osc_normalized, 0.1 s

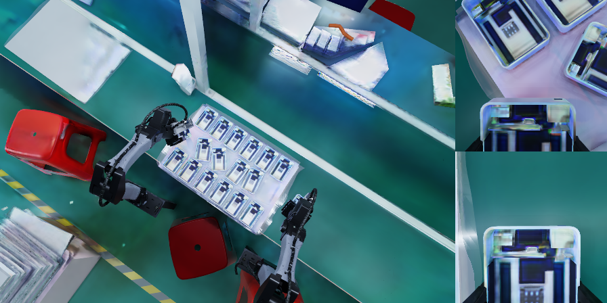R 302 -319 33, 48 -9 -87, -16 -99 1, 67. L 340 291 65, 44 -26 -86, -63 -77 -9, 67. Camera 113 -71 1317, 20 11 -97, 49 -87 0

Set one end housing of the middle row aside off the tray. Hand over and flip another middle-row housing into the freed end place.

[0.000, -0.006, -0.025, 0.002, 0.020, 0.015, -0.31, 0.000, 0.000, 0.000, 0.000, 0.000, 0.000, -0.30]
